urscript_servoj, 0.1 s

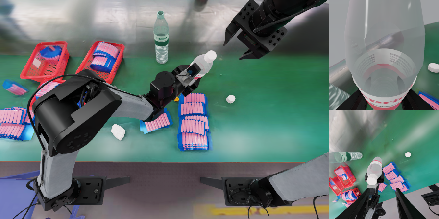R joints 18 104 121 -89 -1 59, 358 -191 280, 29 11 -95, -61 -74 -27, 54. L joints -46 132 68 60 -1 19, 418 -120 111, 70 -71 -7, -69 -65 -33, 56. Camera 58 -6 553, 41 1 -91, 0 -100 -1
servoj([0.3122, 1.8134, 2.1077, -1.5467, -0.0127, 1.0231]) # right
rq_move(109) # right
servoj([-0.8029, 2.2999, 1.1784, 1.0524, -0.0105, 0.3343]) # left
rq_move(103) # left

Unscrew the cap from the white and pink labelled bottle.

servoj([0.3652, 1.8437, 2.1850, -1.5695, 0.0025, 1.1370]) # right
rq_move(110) # right
servoj([-0.8115, 2.2886, 1.1635, 1.1315, -0.0261, 0.3421]) # left
rq_move(212) # left
